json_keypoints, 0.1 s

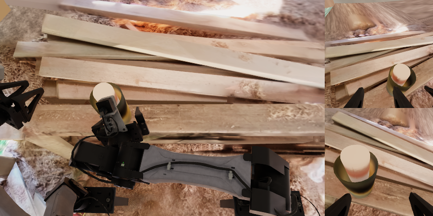R 220 142 210, 89 13 -43, 21 -97 14, 89. L 239 341 331, 85 -40 -35, -44 -90 -3, 45. Camera -8 -5 763, 41 6 -91, 2 -100 -5
{"right": {"points": [113.3, 126.6, 261.9, 209.2, 194.8, 202.8, 231.7, 89.7, 217.5]}, "left": {"points": [137.1, 389.0, 373.1, 224.2, 311.2, 330.1, 253.0, 370.0, 331.8]}}

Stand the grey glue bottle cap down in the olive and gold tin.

{"right": {"points": [112.6, 122.1, 284.2, 212.7, 192.9, 235.4, 231.4, 84.9, 240.4]}, "left": {"points": [137.2, 388.9, 373.0, 224.0, 310.8, 330.0, 253.1, 370.3, 331.8]}}
